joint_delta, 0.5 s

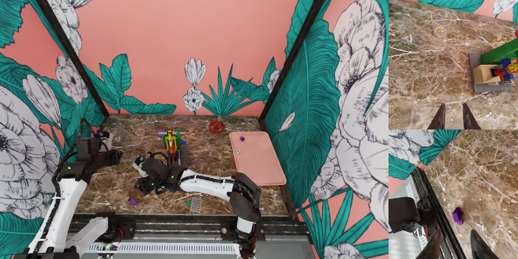R joints 69 102 77 -17 -11 27, 154 174 174, 9 76 -64, 75 -48 -46, 36. L joints 2 54 56 -48 11 -7, 277 285 227, 69 -16 -71, 0 -98 22, 23. Camera -122 -60 910, 63 -1 -78, 1 -100 2

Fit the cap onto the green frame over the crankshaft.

R594590580396645410501 L571561574400515701501
